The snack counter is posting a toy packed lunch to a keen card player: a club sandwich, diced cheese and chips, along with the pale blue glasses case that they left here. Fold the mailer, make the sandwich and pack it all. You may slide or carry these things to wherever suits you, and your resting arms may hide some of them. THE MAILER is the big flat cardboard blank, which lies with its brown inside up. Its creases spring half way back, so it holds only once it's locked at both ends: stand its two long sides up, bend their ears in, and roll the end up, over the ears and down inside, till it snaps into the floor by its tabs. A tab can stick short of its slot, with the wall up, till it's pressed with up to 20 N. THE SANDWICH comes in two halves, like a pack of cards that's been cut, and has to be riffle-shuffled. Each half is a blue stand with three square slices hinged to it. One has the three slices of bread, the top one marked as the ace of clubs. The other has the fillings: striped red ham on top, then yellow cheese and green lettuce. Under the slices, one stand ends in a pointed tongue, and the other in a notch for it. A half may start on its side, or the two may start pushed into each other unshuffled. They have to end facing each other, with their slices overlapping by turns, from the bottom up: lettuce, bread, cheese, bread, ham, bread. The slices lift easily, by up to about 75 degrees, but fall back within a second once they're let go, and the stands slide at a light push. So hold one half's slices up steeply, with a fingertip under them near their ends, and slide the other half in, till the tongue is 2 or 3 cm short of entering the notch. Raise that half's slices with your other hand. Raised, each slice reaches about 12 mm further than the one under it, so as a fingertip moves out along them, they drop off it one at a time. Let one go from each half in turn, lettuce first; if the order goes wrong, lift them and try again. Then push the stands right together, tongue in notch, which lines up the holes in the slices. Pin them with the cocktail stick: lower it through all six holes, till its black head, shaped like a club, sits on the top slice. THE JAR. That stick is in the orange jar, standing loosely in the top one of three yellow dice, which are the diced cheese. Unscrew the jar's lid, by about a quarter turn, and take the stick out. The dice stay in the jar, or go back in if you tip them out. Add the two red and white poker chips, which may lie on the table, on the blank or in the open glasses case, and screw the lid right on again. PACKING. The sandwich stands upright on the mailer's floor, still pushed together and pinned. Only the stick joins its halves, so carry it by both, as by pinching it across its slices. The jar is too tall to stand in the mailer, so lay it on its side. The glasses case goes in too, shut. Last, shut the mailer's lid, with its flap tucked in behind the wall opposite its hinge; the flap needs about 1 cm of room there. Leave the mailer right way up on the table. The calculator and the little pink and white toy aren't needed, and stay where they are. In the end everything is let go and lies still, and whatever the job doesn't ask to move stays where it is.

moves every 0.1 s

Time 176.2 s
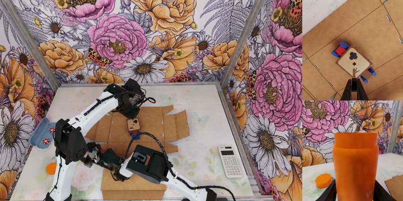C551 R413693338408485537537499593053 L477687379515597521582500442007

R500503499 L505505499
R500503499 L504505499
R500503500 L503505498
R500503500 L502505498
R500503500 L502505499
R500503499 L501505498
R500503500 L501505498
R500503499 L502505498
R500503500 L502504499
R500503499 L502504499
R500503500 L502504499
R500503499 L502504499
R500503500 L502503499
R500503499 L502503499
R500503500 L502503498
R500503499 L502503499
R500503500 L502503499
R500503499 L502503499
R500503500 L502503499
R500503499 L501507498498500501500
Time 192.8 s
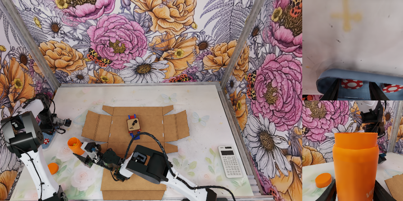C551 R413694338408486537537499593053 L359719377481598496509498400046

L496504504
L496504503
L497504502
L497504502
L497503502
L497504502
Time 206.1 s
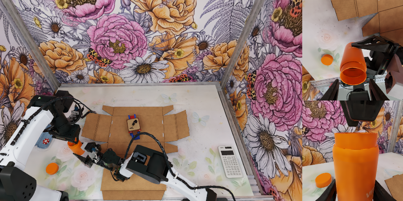C551 R413694338408486537537499593053 L415673337500600496597499476046

L497472493516501498500
L487473497516507500500
L477478502513512503500
L467494511504518507500
L462503519499523510500
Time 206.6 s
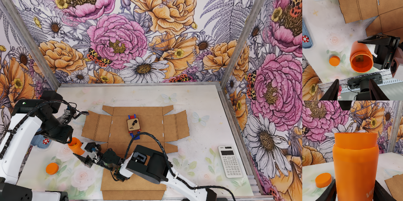C551 R413694338408486537537499593053 L408668336499600507594503467046

L461505524498527511500
L460504527498529511500
L459502527499529511500
L458502527499529511500
L459504527500529511500
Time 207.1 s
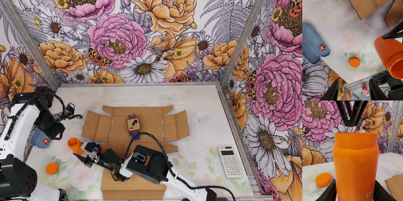C551 R413694338408486537537499593053 L396672344491600501582508443046

L459506527500529511500
L460509527501530510500
L460511528501530510500
L461515527502530510500
L462519525501530509500
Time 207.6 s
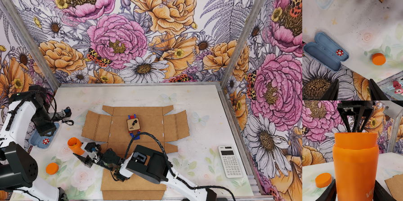C551 R413694338408486537537499593053 L381679353481598504555514417046

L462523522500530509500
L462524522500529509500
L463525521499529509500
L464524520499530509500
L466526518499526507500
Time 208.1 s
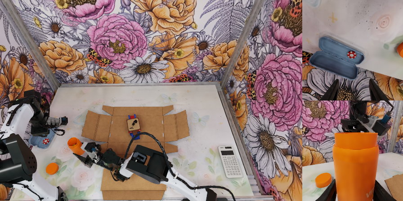C551 R413694338408486537537499593053 L369690358477597508524513404046

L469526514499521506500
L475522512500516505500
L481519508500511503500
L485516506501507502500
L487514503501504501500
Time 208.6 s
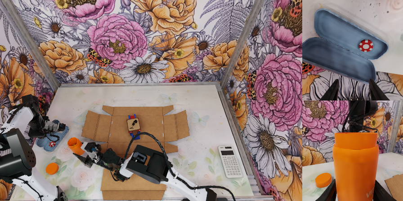C551 R413694338408486537537499593053 L363699360475596509508511401046

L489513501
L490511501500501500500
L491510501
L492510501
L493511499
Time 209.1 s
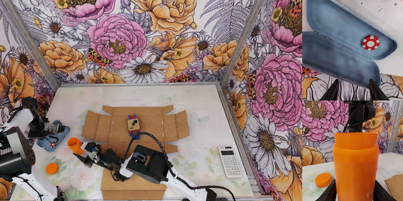C551 R413694338408486537537499593053 L360702361474596510508512401046

L494512498499501499500
L496511497
L498509496497501498500
L500508495497501497500
L501508494497501497500
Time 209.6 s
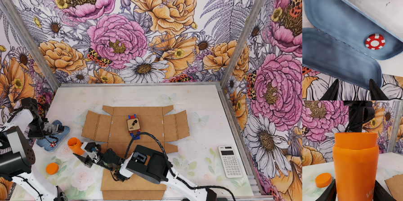C551 R413694338408486537537499593053 L359703362473596511508513401046

L501507494497501497500
L501507494497501497500
L501507494497502497500
L501507494497502497500
L501507494497501497500
L501507494497501497500
L501507494497501497500
L501507494497501497500
L501507494497501497500
L500490497502501500500
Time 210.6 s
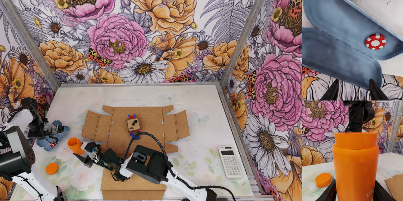C551 R413694338408486537537499593053 L358703362473596511507513401046

L499472500508501502500
L502466500512497503500
L504461500516493503500
L506466500519487503500
L509474501520483501500
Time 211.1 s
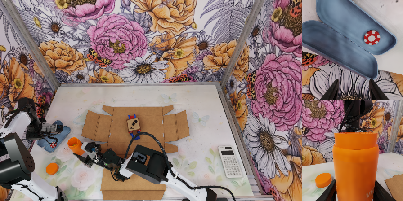C551 R413694338408486537537499593053 L360698359471594516513521403046

L511481500520479500500
L512481502521478499500
L512480504522477500500
L510478504523476501500
L509478504523476501500
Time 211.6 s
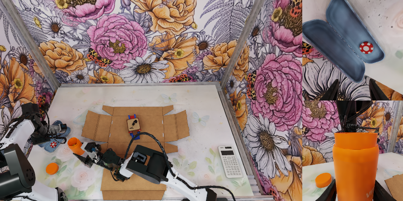C551 R413694338408486537537499593053 L367697355470592523537533413046

L508478503523475501500
L507478502523475501500
L507479502523475501500
L509481502522475500500
L510482502522475499500
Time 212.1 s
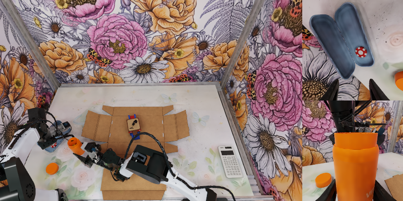C551 R413694338408486537537499593053 L373696351465589528558544432046

L505482505526464494500
L499482507530452488500
L494481510534443483500
L494482510536439481500
L494482510537437480500
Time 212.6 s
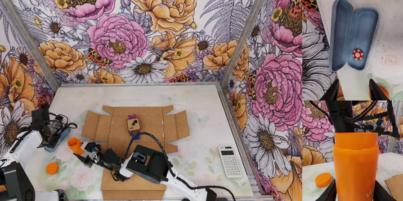C551 R413694338408486537537499593053 L375696350464589529590542486046

L494482510538436480500
L494482510538435479500
L494482510538435479500
L495482510538435479500
L495482510538435479500
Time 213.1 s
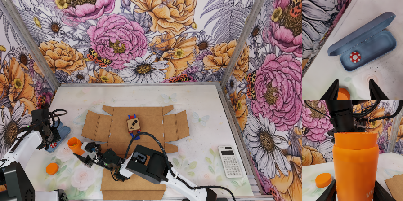C551 R413694338408486537537499593053 L374696350464588529577510563046

L493493512531453486500
L492501514523470493500
L491504513517484499500
L491503513512491501500
L492502513510495502500
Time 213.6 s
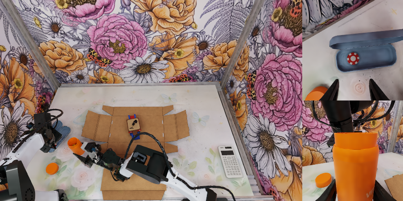C551 R413694338408486537537499593053 L374701350463587531554492584046

L493502511508496503500
L493501510507497503500
L493499509506497503500
L493498509506498503500
L493498508506498503500
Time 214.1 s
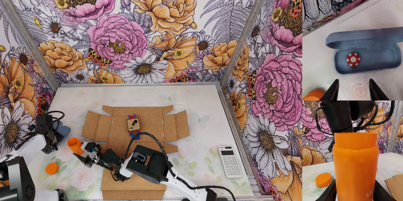C551 R413694338408486537537499593053 L374705350463588531553492585046

L493499507505498503500
L493497508505498503500
L493494509506498503500
L493492509506498503500
L493491508506498503500
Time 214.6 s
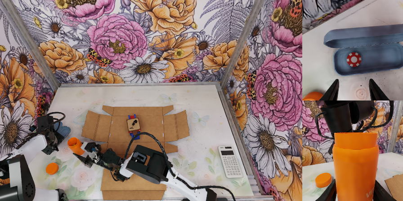C551 R413694338408486537537499593053 L374707350463588531553492585046

L493491508506498503500
L493491508506498503500
L493491508506498503500
L493491508506498503500
L493491507506498503500
L494492506505498503500
L496493504504499502500
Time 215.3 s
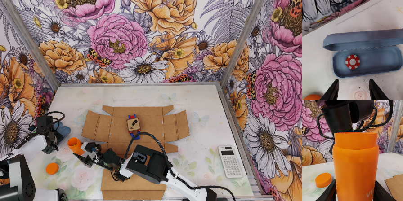C551 R413694338408486537537499593053 L373707351463587533552491585046

L496493503503499502500
L497494503503499502500
L497494503503499502500
L497494503503499502500
L497494502502499502500
L497494502502499502500
L497494502502499502500
L497494502502499502500
L497494502502499502500
L497494502502499502500
L497494502502499502500
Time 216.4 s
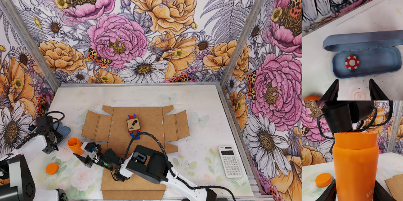C551 R413694338408486537537499593053 L373707352462586533552490585046

L496503505499498501500
L495512507496497499500
L493519508493497498500
L492520509493497498500
L493510508496498499500
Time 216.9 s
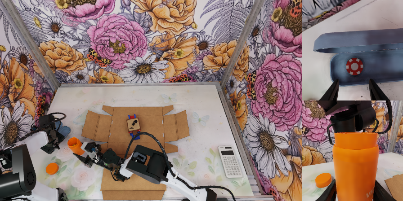C551 R413694338408486537537499593053 L372713352463589526549496587046

L493507507497498499500
L493507507497499499500
L492509506496498499500
L495507505497499499500
L496506505
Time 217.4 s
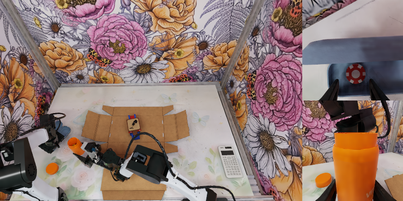C551 R413694338408486537537499593053 L370716353463591522548498588046

L495505506498499500500
L494507507
L494508507497499499500
L494506506
L496503506
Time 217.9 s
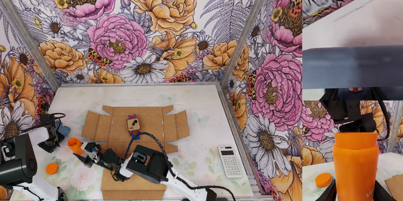C551 R413694338408486537537499593053 L369718354464591519547500588046

L498502505
L499502504
L499502503
L499501503
L499501503
L499501503
L499502503
L499501503
L499501502
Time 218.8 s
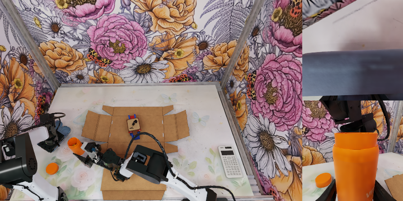C551 R413694338408486537537499593053 L368718355464591519547500588046

L499502502
L499502502
L499502502
L499501501
L500502501
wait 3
L500502500498500500495
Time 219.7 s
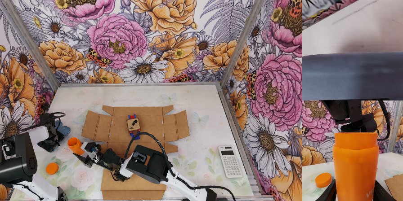C551 R413694338408486537537499593053 L368718355463591519546500589046

L500501500499500500495
L501501499499500499494
L501501498499500499494
L501501498499500499494
L501501498499500499494
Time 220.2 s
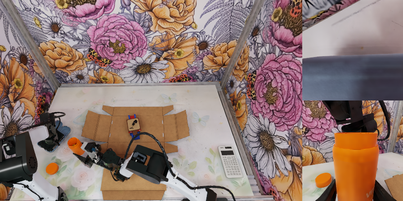C551 R413694338408486537537499593053 L368718356463591519546500589035

L502501498499500499494
L501501498499500499494
L502501498499500499494
L502501498499500499495
L502501498499500499495
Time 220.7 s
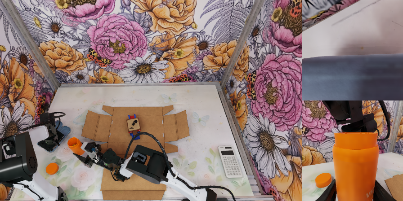C551 R413694338408486537537499593053 L368718356463591519546500589032

L502501498499500499507
L502501498
L502501498
L502501498
L501501498
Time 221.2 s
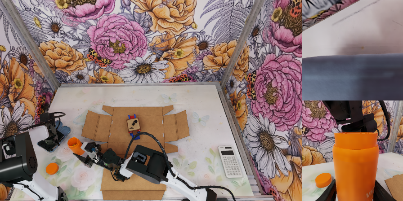C551 R413694338408486537537499593053 L368718356463591519546500589032

L501501499
hold
hold
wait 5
L499479505507501502500
L498457510515501505500
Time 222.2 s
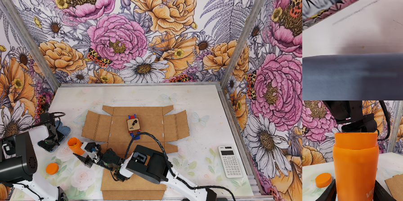C551 R413694338408486537537499593053 L368717356463591519546500589032

L498443511518501505500
L498437510520501506500
L506447499510506503500
L513456491502510500500
L520457485494516499500
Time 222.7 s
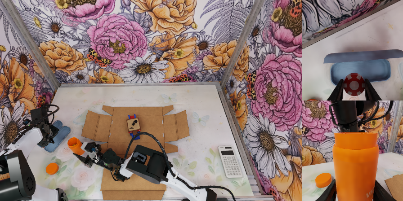C551 R413694338408486537537499593053 L369699356462586533550489586032

L524455483491521498500
L527452483491524499500
L529453483491526499500
L532455485494527500500
L533456487497528501500
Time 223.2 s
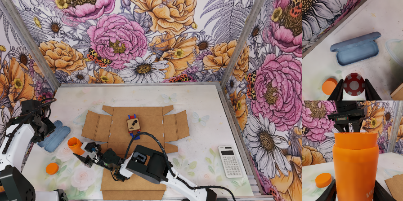C551 R413694338408486537537499593053 L376683353471590533568495573032

L534461487501528502500
L535464489504529503500
L536468489505529503500
L536470491506529502500
L535471491506529502500
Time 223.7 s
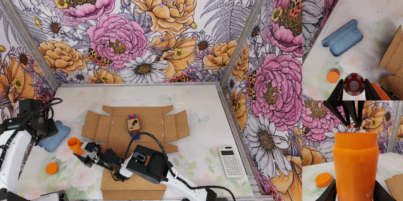C551 R413694338408486537537499593053 L389671347484590541589495545032

L535471491506529502500
L535470492507529503500
L535468493509529503500
L537474491510528503500
L537480490510526503500
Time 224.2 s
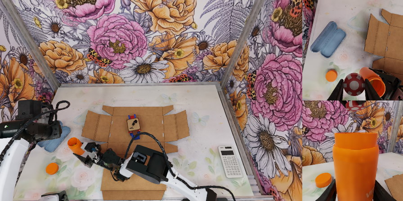C551 R413694338408486537537499593053 L401663344497588548599496514032

L530486492508521503500
L524495493506516502500
L519503494503512502500
L518506494503510501500
L516505495504509501500
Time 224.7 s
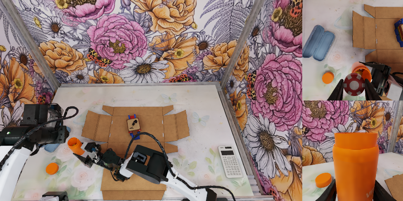C551 R413694338408486537537499593053 L409663341503587550600497498032

L513502496504507501500
L511500498505507501500
L510500499505506501500
L509501498505506501500
L510501499505506501500
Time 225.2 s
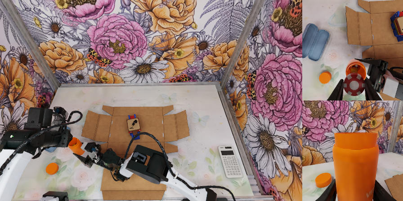C551 R413694338408486537537499593053 L413665338507587548600497491032

L507499501506505501500
L505498503506503501500
L503496504506502501500
L503495505506502501500
L503495505506502501500
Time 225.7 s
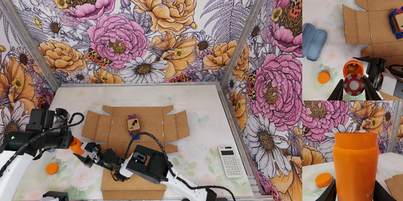C551 R413694338408486537537499593053 L414666337508587548599497489032

L502495505506502501500
L502495505506502501500
L502495505506501501500
L502495505506501501500
L502495505506501501500
L501495505506501501500
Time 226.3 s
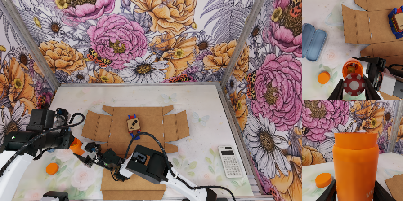C551 R413694338408486537537499593053 L415666337508587548599498488032

L501495505506501501500
L501496505506501500500
L500497505505501500500
L501497505504501500500
L501496505504501500500
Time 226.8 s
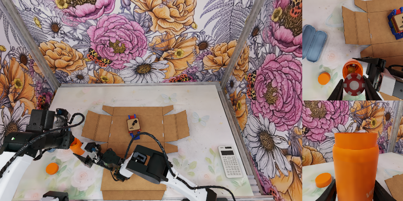C551 R413694338408486537537499593053 L415666337508587549599498488032

L501496505504501500500
L500496505504501500500
L500496505504501500500
L501496505504501500500
L501496504504501501500
L501496505504501501500
L500502504502501501500
L500507504500501501500
L500507504
L500510505498501501500
L500510505498501501500
L500511504498501501500
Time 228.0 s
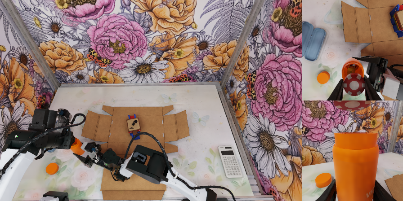C551 R413694338408486537537499593053 L415669337507589545599498488032

L500508503
L500507504499501501500
L500507505
L500510506498501501500
L499508505
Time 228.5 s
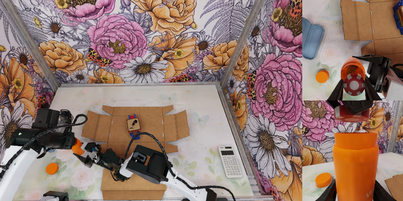C551 R413694338408486537537499593053 L415672337507591541599498488032

L499505505
L500503504
L500502504
L500502504
L500501504
L500501504
L500501504
L500501504
L500501504
L500501504
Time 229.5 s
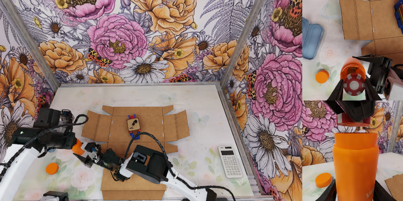C551 R413694338408486537537499593053 L415673337507591540599498488032

L500501503
L500500502
hold
hold
hold
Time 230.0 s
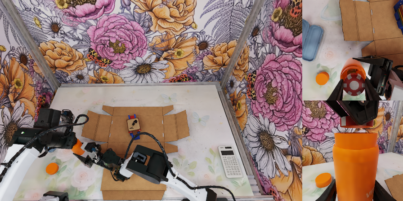C551 R413694338408486537537499593053 L415673338507591541599499487032

hold
hold
L500499500500500500515
L500499500500500500515
L500499500500500500510
hold
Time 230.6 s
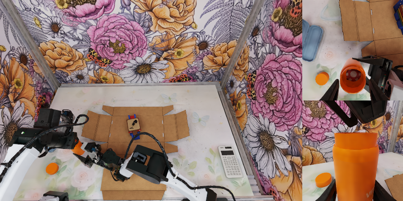C551 R413694338408486537537499593053 L415673338507591541599498487046

hold
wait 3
L498484495508499499500
L497470490516498498500
L493472489514491497500
L489483492507485496500
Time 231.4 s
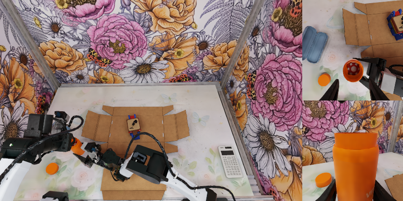C551 R413694338408486537537499593053 L414665335507584554599498489046

L486500497498479495505
L484506499494476493505
L484505497494474492505
L483503496494473492500
L484501496495473492500
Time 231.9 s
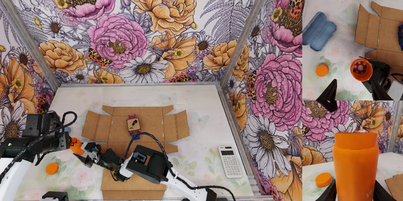C551 R413694338408486537537499593053 L409667335499587550598491516053

L484500496495473492500
L484500496496473492505
L484500496495472492505
L484500496495472492505
L484501496495472492500
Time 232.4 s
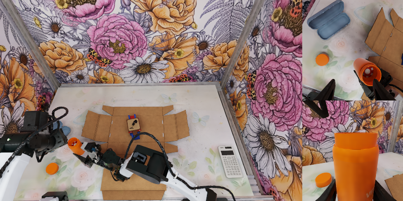C551 R413694338408486537537499593053 L403668334493590544587484547059

L484501494495473492500
L485501493495473492500
L485501494495473492505
L486501494494473492505
L485501493494473492505
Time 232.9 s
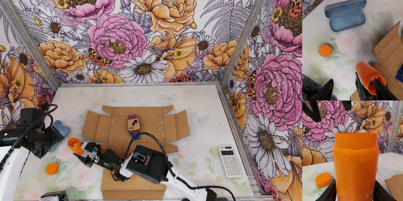C551 R413694338408486537537499593053 L398669333489593536566480572064

L486501493494473493500
L486502492494473493500
L487502492493473492500
L486502492493473492505
L487502491493473492505
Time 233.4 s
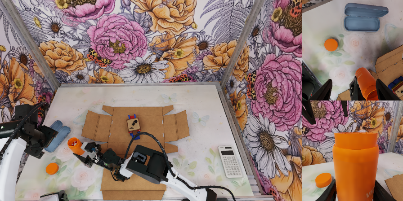C551 R413694338408486537537499593053 L392670332487595527538480590069

L489502492494473492505
L489502493494474491500
L487510498497477492500
L484517502500480493500
L486530501500486495500
